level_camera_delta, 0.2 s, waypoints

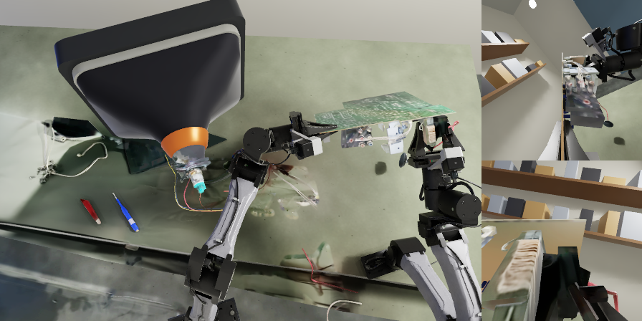R 438 712 348, -14 -45 88, 97 -23 4, 52. L 208 715 342, 98 -17 12, 20 63 -75, 4. Camera 1156, 0 94 35, 100 0 0

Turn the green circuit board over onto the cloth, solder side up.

R504451451539499507459 L501436450537499499496
